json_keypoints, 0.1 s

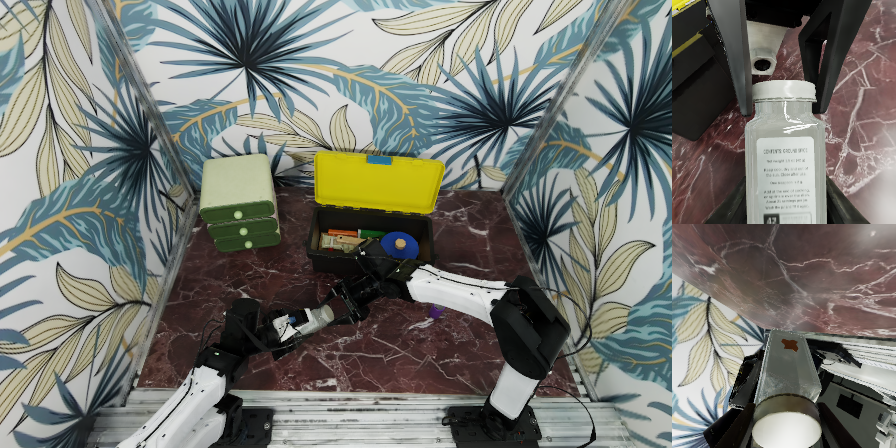R 219 78 136, -24 80 -55, -74 -52 -43, 42. L 202 136 102, 43 -74 -51, -90 -38 -20, 45. Camera -102 68 904, 61 -2 -79, -1 -100 1
{"right": {"points": [247.9, -18.4, 202.1, 241.8, 93.9, 149.9, 196.1, 61.7, 122.9]}, "left": {"points": [150.4, 225.1, 163.7, 172.3, 123.3, 95.6, 231.4, 148.3, 108.7]}}

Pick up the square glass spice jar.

{"right": {"points": [247.7, -19.9, 203.4, 222.4, 82.5, 145.2, 215.0, 70.6, 131.0]}, "left": {"points": [148.8, 225.1, 162.7, 191.0, 132.3, 98.6, 209.1, 140.1, 102.3]}}
